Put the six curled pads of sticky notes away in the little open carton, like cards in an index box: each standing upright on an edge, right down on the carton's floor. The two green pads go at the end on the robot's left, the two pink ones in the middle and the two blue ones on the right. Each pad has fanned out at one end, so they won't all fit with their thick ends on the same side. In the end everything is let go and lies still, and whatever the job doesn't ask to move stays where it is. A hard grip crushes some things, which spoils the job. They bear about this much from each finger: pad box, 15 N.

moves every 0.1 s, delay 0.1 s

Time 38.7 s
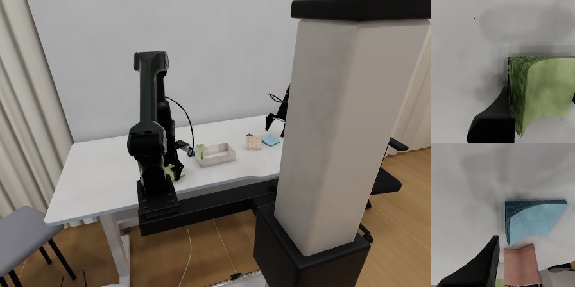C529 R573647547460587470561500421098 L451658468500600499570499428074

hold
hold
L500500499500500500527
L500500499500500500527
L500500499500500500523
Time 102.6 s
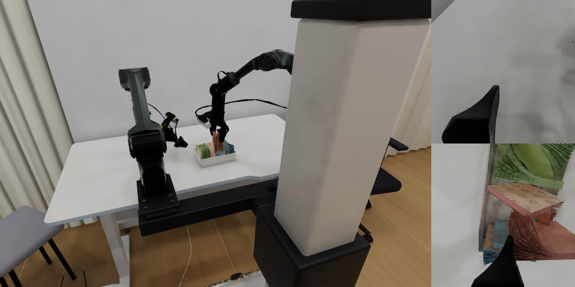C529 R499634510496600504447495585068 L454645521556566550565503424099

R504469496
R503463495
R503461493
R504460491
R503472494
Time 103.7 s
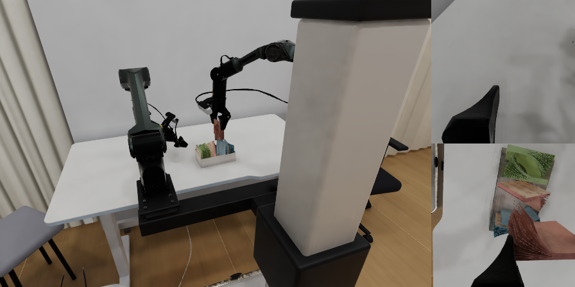C529 R501618508496600504447495584068 L454645521556566550565503424099

R500498499
hold
hold
hold
hold
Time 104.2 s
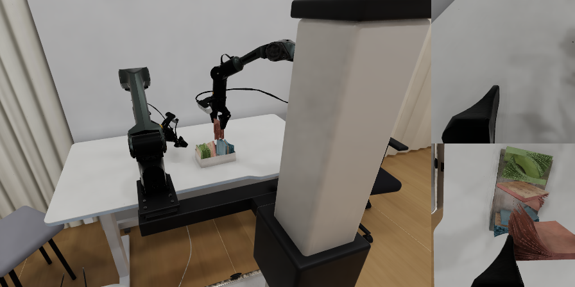C529 R501617507496600504447495585068 L454645521556566550565503424099

hold
R505500502 L504502505503502507460
R511500505 L508504509507505515460
R522501509 L512505512509507520460
R530501513 L513504512510508522464
R536501517 L511502511509507522477
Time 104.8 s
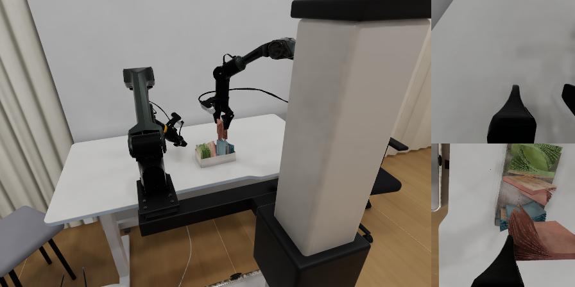C529 R507618508498600502448497585068 L458647525547571552558520421038

R539501519 L509500510508507521492
R530500516 L505498506506505516500
R530501515 L505497506505506516500
R533502516 L505496506505506517500
R528502513 L505496505504505515500
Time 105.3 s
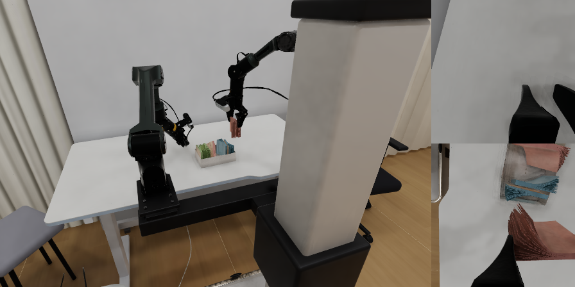C529 R522618513498600502448497585068 L461649528533577554542539418030

R531503515 L506494506504507516500
R533504516 L506493507504508517500
R526503513 L503492507504506514500
R528504514 L504489509504507516500
R531505515502500501490 L505487510504508519500
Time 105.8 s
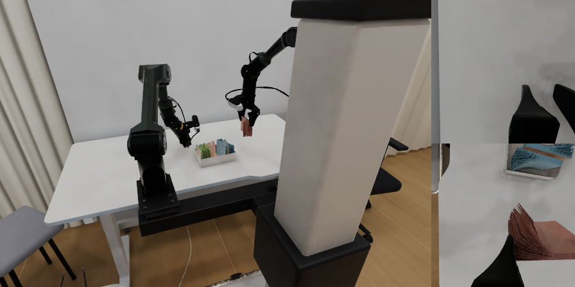C529 R535619517497600502448497585068 L464649530523581554523549416030

R530506514 L506485510503510522500
R528506514 L508483509503512523500
R520505511 L508482506502512522500
R515504509 L508481504501513523500
R508502507 L509480501500513523500
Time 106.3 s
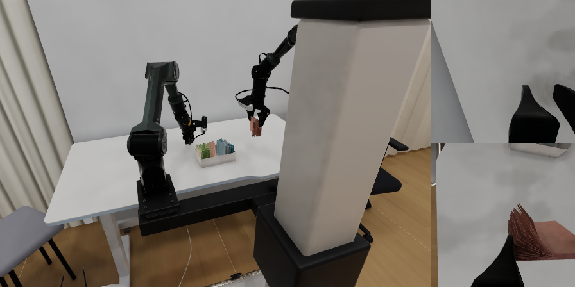C529 R545621520497600502448497585068 L468646531507585553494553415030

R504501505 L510480499499513523500
R501500504 L512479497497513522500
R500501504 L512479495496513521500
R500501504 L513477492494514521500
R500501504 L514476490493515520500
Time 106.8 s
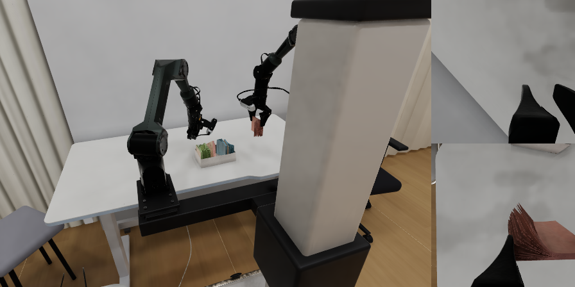C529 R546621521496600502448496585068 L473640530491587548462542418030

R500501503 L514475487492516518500
R501501502 L514474485490516517500
L513474483489516515500
L513474481488516514500
L514477479486517512500
